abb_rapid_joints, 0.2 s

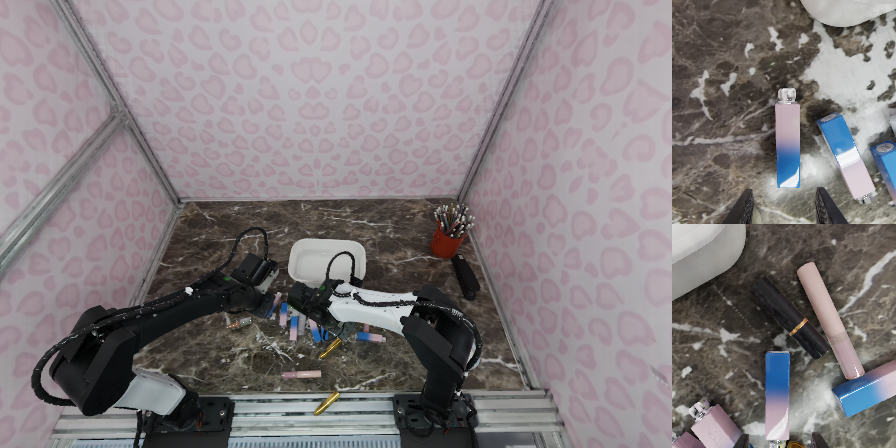R joints 58 101 67 -57 20 93, 211 -79 64, 27 -20 -94, -57 -82 1, 37. L joints -33 84 49 -36 -3 -7, 265 145 65, 29 -14 -95, -42 -91 0, 39. Camera -115 -56 885, 64 -1 -77, -1 -100 1
T_ROB_R: MoveAbsJ [57.5,100.6,67.1,-57.3,20.2,92.7], vmax, fine, tool0;
T_ROB_R: g_MoveTo 37.2;
T_ROB_L: MoveAbsJ [-33.2,84.0,49.2,-35.6,-3.4,-7.1], vmax, fine, tool0;
T_ROB_L: g_MoveTo 39.2;

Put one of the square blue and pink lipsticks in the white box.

T_ROB_R: MoveAbsJ [56.7,101.1,66.1,-55.5,20.1,91.8], vmax, fine, tool0;
T_ROB_R: g_MoveTo 37.6;
T_ROB_L: MoveAbsJ [-33.2,85.5,49.3,-33.9,-3.4,-7.1], vmax, fine, tool0;
T_ROB_L: g_MoveTo 37.6;
